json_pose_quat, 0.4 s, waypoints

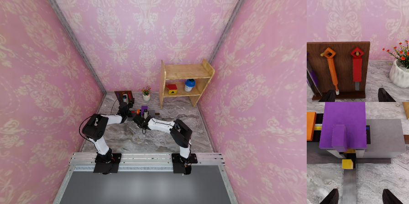R 294 10 103, 63 0 -78, 1 -100 1, 59. L 490 200 172, 99 6 -16, 6 -100 2, 59. Camera -111 -54 898, 62 0 -79, 0 -100 0
{"right": {"position": [0.294, 0.010, 0.103], "rotation": [0.001, 0.942, 0.007, 0.335], "gripper": 0.059}, "left": {"position": [0.490, 0.200, 0.172], "rotation": [0.014, -0.760, -0.030, -0.649], "gripper": 0.059}}

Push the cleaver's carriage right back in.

{"right": {"position": [0.284, 0.000, 0.116], "rotation": [-0.005, 0.941, 0.004, 0.339], "gripper": 0.060}, "left": {"position": [0.482, 0.199, 0.175], "rotation": [0.013, -0.756, -0.036, -0.654], "gripper": 0.060}}
